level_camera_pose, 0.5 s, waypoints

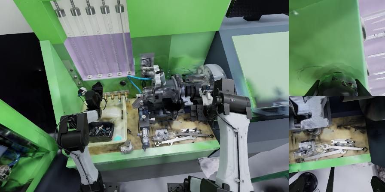R 254 525 332, 1 90 44, 100 0 -2, 95. L -335 616 640, -10 2 99, 27 -96 5, 48. Camera 830, -2 75 66, 100 3 0
R564631333501590544600500498095 L416654410490502599527404505048

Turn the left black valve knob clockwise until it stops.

L416654410489502599598487512045
